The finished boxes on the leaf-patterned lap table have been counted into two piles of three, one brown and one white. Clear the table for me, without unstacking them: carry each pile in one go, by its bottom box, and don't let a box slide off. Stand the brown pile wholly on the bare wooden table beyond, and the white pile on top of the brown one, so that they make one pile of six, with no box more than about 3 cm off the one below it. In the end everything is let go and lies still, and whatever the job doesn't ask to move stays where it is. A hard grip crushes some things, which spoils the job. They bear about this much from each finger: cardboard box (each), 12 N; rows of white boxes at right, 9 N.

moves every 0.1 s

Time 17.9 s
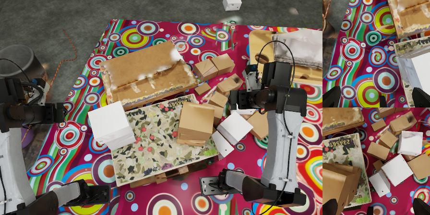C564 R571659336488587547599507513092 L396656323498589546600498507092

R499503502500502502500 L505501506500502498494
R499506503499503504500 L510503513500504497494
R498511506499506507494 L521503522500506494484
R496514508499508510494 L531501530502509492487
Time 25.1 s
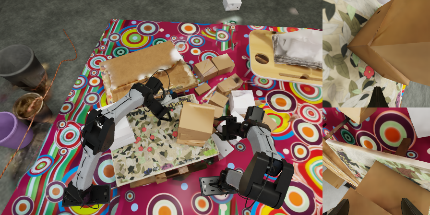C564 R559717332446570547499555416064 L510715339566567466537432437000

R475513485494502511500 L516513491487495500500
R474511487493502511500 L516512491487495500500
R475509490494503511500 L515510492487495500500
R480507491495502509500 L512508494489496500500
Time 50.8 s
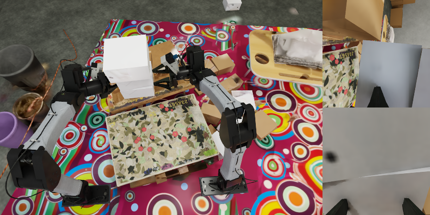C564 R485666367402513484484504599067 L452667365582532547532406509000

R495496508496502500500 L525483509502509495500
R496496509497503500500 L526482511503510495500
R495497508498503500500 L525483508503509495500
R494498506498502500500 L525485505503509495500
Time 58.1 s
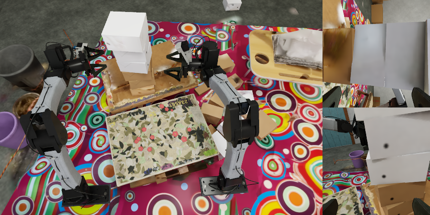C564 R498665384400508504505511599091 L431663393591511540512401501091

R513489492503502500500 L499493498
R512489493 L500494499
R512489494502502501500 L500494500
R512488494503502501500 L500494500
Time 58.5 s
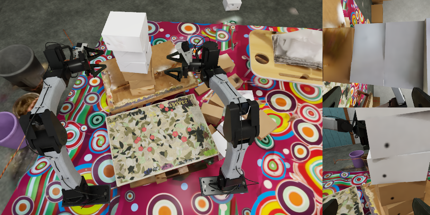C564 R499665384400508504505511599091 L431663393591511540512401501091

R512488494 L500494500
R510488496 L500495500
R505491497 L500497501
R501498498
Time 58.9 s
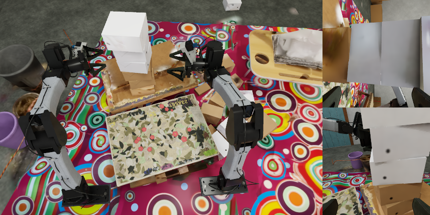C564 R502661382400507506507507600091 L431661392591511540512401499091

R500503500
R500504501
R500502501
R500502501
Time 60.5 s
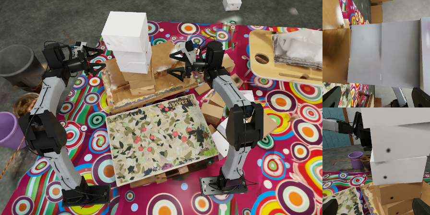C564 R502662382400507506507508599091 L431661393591511541513401499091

done
